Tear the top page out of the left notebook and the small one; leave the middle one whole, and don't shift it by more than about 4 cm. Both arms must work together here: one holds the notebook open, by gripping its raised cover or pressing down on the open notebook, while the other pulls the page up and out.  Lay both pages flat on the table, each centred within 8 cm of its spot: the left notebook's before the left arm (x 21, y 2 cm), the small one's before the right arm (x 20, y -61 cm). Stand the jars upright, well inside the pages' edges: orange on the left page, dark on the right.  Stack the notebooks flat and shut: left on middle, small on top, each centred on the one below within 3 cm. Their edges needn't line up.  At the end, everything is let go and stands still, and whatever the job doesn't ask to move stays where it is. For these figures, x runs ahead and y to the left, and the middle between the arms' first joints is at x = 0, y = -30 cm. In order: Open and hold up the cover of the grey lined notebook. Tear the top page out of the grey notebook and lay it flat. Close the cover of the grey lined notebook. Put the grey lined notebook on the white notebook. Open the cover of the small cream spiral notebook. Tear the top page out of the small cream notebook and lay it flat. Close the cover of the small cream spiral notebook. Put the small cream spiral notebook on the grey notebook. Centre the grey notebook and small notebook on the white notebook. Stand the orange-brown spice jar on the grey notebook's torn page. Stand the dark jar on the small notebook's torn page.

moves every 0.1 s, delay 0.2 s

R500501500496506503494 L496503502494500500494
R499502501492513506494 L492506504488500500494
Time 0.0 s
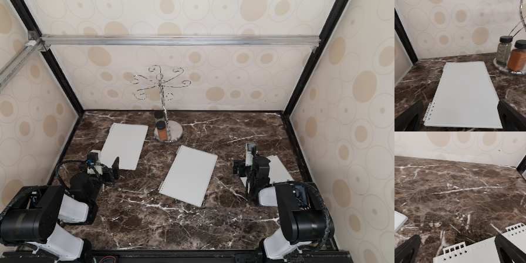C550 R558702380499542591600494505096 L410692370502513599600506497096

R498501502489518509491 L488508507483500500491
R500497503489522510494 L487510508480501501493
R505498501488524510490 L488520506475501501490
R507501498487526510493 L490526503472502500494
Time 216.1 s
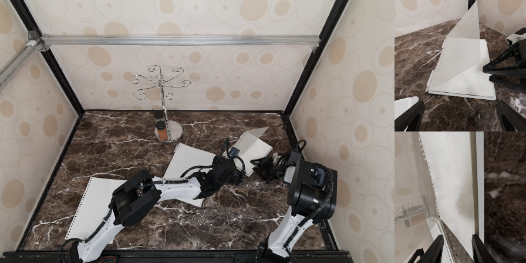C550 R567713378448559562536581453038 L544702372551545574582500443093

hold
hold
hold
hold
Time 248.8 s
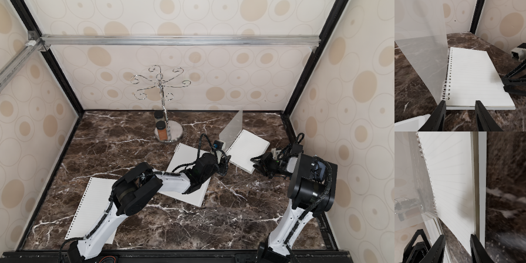C550 R568713381442562553544578456034 L537705384561529574579483441039

R505499500500502501508
R505499500500502501505
R504499500
R503499500
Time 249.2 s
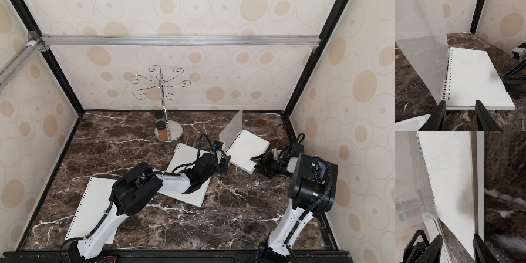C550 R568713381443562553544578456041 L537705384561529574579483441039

hold
R501499500500501501514
R500499500500500500514
R500499500500500500508
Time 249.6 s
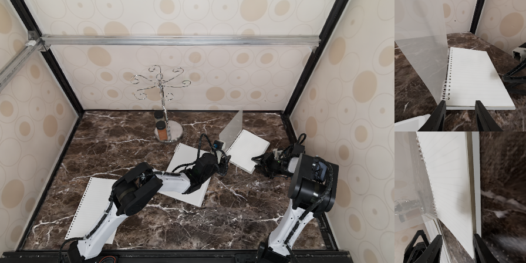C550 R569713381443562554544578456048 L537705384561529574579483441039

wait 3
R497499500
R495499501500499500500
R494499501
R494500501501498500500
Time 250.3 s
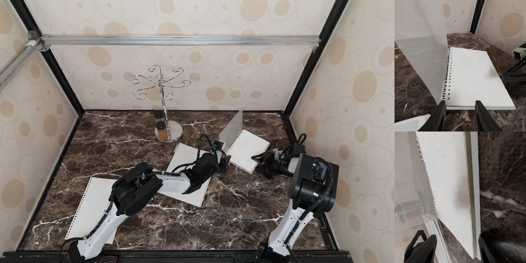C550 R569713381443562554543578455055 L537705384561529574579483441039

R493500501
R491499501501497500500
R491499501501497500500
R491500501501497500500
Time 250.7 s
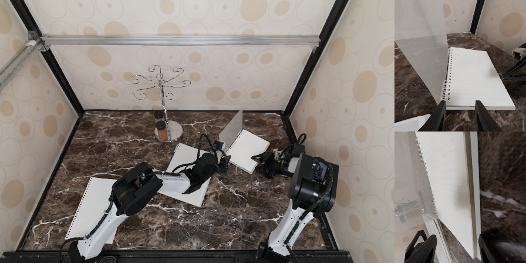C550 R569713381443562554543578455055 L537705384561529574579483441039

R493500500
R494500500
R495500500
R495500500
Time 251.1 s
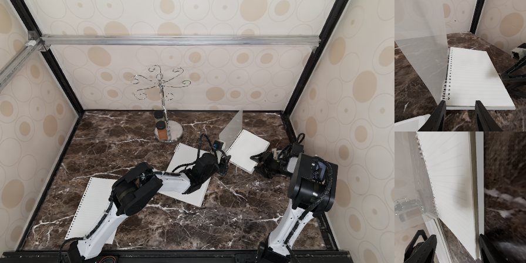C550 R568713381442562553543578456055 L537705384561529574579483441039

R494500500
R495500500
R497500500
hold
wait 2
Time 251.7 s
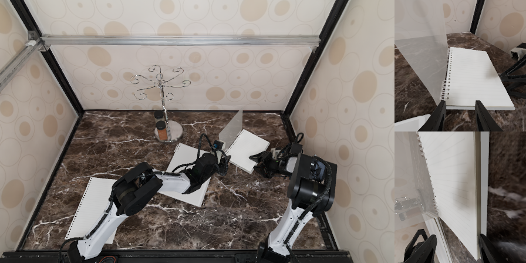C550 R567713381442562553544579457055 L537705384561529574579483441039

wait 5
R500501499499500500493
R500501499499500500493
hold
hold
hold
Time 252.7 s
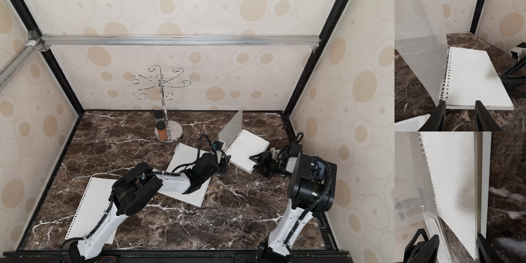C550 R567713381442561553544579458049 L537705384561529574579483441039

hold
hold
hold
hold
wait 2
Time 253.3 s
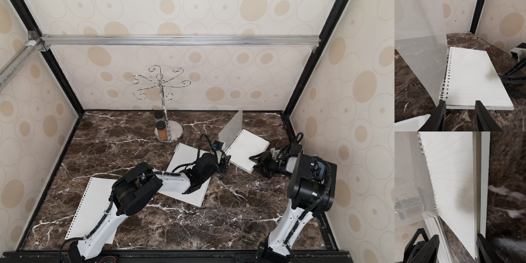C550 R566713381441562552544579457049 L537705384561529574579483441039

R501500501500500499493
R501500501500500499493
hold
R501499502
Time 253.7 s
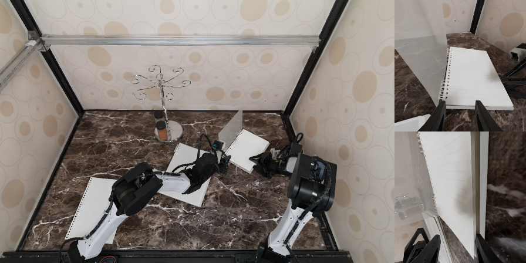C550 R566713380441562552544579457043 L537705384561529574579483441039

R501499502
R501499502
R501499502
R501499502
R501499502
R501499501
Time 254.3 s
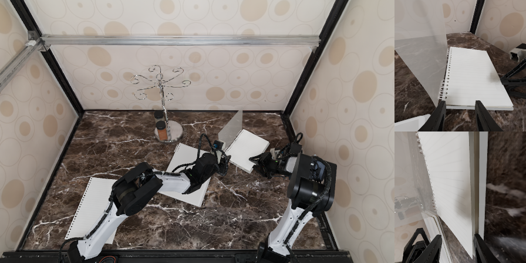C550 R566713380441562552545578456043 L537705384561529574579483441039

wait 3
R500499501
R499499501
R498499501
R497499501
R496499501501499501500
R497499501
R498499500
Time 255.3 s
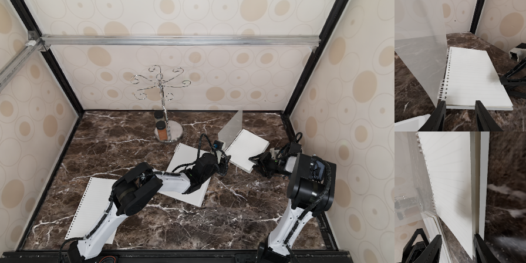C550 R566713381442563552545578457043 L537705384561529574579483441039

R498499500
R498499500
R498499500
R498499500
R498500499
R498500499
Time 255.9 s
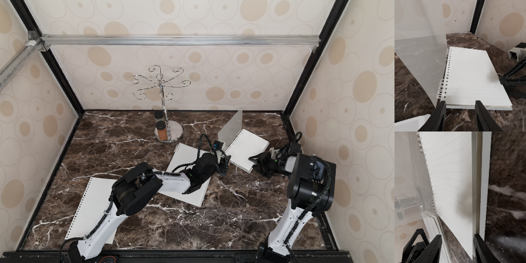C550 R566713381442562552546578458043 L537705384561529574579483441039

R498500498
R498500498
R498501498
R499501498
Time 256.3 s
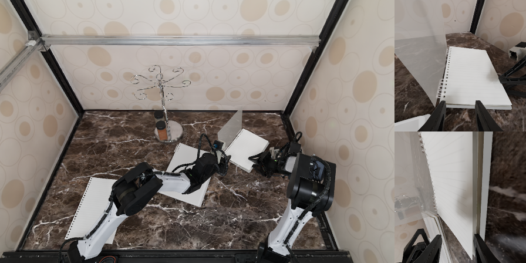C550 R566713381441562552545579458043 L537705384561529574579483441039

R499501498
hold
hold
hold
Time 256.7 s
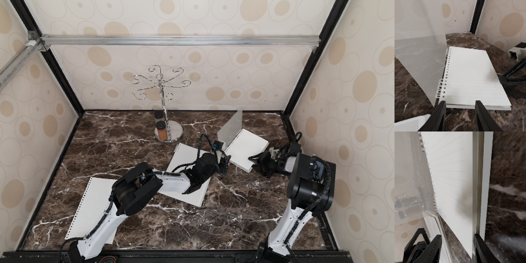C550 R565713381441561552545579458043 L537705384561529574579483441039

hold
L492500504
L484501509501499500500
L478501510
L474497515
L478489518502499498500
L485482518503500497500
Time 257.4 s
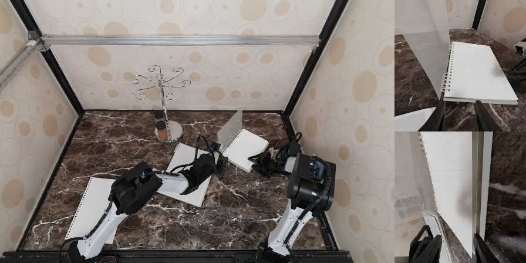C550 R565713381441561552545579458043 L531711386560532573580483442039

L496478516504501497500
L503479515504501497500
L509479516504501497500
L511483516503501498500
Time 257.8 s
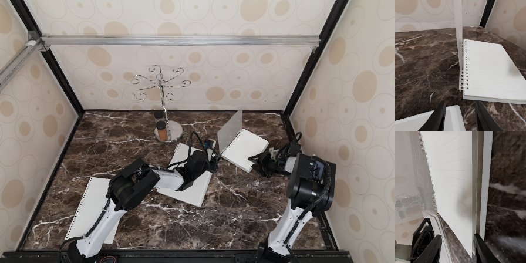C550 R565713381441561552545579458043 L527710390559532574580482443039

L506495513
L503508511499501503500
L502515509498501504500
L503514510499500504500
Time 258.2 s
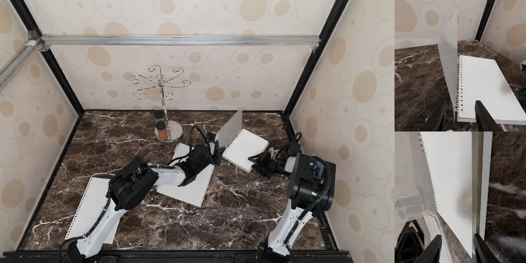C550 R565713381441561552545579458043 L531703394561525575579480442039

L502510508499500503500
L502506508
L502505508
L502506509
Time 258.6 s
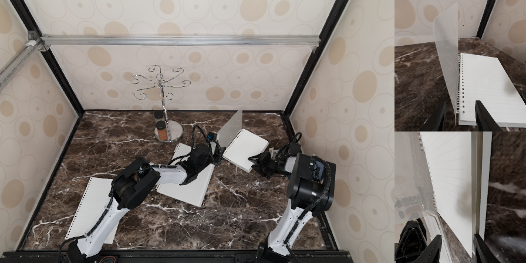C550 R565713381441561552544579458043 L532705396561527574579481442039

L502507509
L500509507
L499508506
L498508505
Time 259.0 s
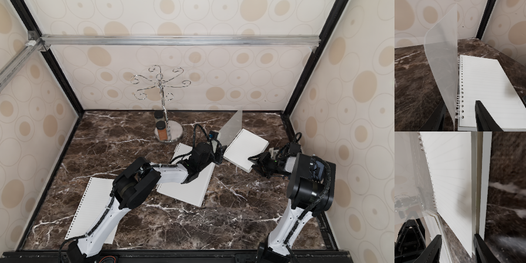C550 R565713381441561552544579458043 L533704397561527575579481442039

L498507505
L498506505
L499506504
L499506503
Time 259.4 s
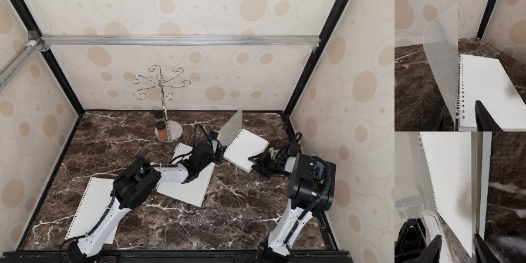C550 R565713381441561552544579458043 L533705397561527575579481442039

L499504502
hold
hold
hold
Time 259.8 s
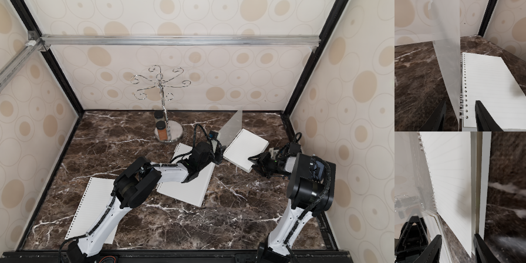C550 R565713381441562552545579458043 L533707398560529574580482442039

hold
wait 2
L500499500501500500472
L499499500501500500472
L499499501500500500474
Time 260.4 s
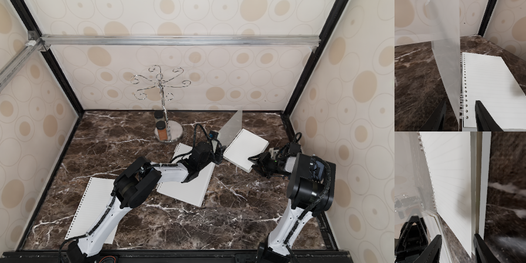C550 R565713381441562552545579458043 L533706398560529574580482442026

L499499500500500500487
L500499500
L499500501
hold
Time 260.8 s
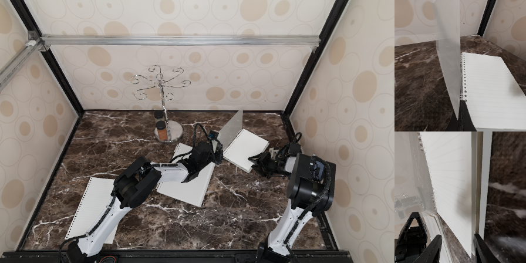C550 R565713381441562552545579458043 L533706398561529574579482442002

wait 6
R499500501
R497500501
R496500500500499500500
R496500501
R496499501
R496499501500499500500
R496499501
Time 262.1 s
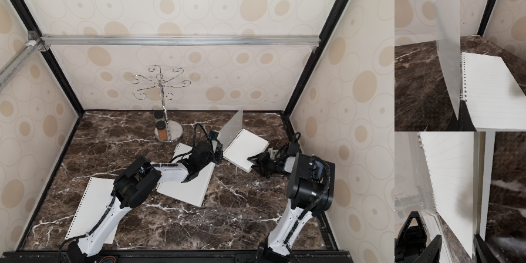C550 R564714381440562551545579458043 L533706398561529574579482441002

R497499501
R498498501
R498498501
R498498501
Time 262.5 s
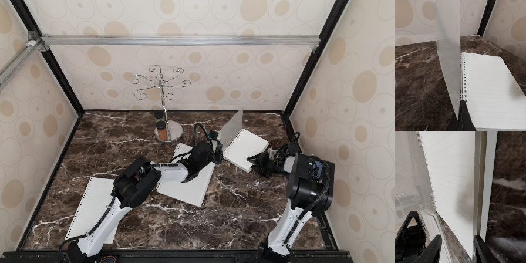C550 R563714380440562551545578457043 L533706398561529574579482441002

R498498501
R498498501
R498498501
R499498501
R499498501
R499498501
R499498501
R500498501
R500498501
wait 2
R498498502
R497497503502500501500
R496497503503501502500
R495496504504501503500
R495496505506504505500
R494494507509506508500 L501500498
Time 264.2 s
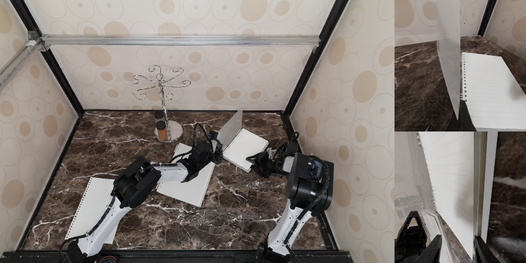C550 R563714381440562551544579457043 L532706399561529574579483442002

R493494508509507508500 L502500498
R493493509509506508500 L502500498
R493493509508505507500 L502500498
R493493509508504506500 L502500498
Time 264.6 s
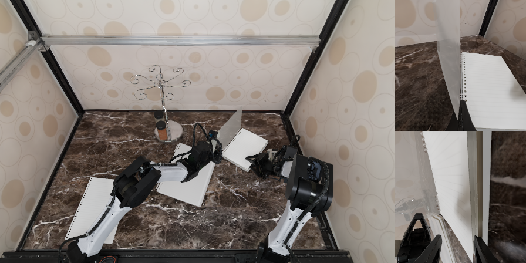C550 R562714382441555559537583458042 L532706399560529575580483443002

R495493507507502505500
R496494506506501503500 L502500498
R496495504505499502500 L502500497
R496497503504499501500 L503500497
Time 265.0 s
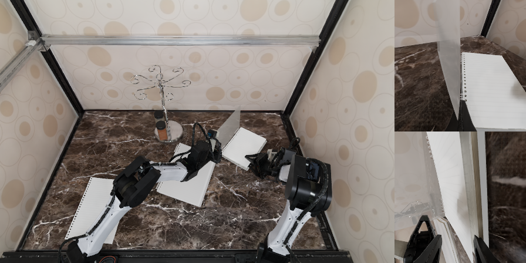C550 R561713384442551564531586460042 L531706400559529576581483444002

R497497502504499501500 L503500497
R497498502504499501500 L503500497
R498499501503499501500 L503500497
L503500497
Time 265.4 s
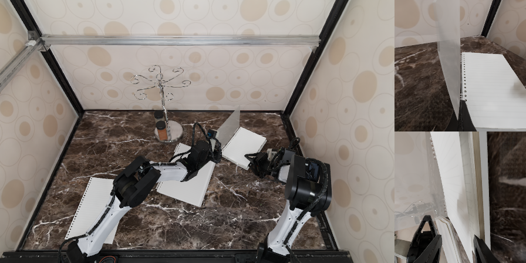C550 R561712384442549565530587462042 L531706400559529576581483444002

L503500497
R500503499 L502500497
R501505499 L502500497
R501505499 L502500498
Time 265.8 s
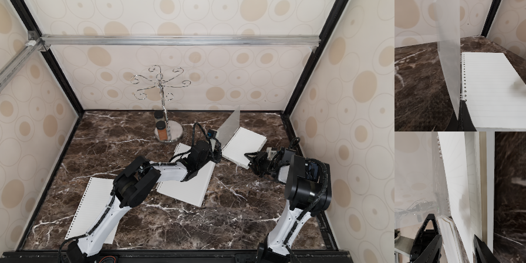C550 R560710385440546566530589465042 L531706400559529576581483444002

R501504499 L502500498
R501503499 L502500498
R501502499 L502500498
R501502499 L502500498
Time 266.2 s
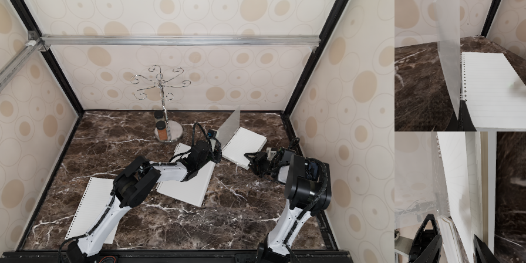C550 R560711385440546565530589465042 L531706400559529576581483443002

R501502499 L502500498
R501502499 L502500498
R501502499 L501500498
R501502499 L501500498
R501502499
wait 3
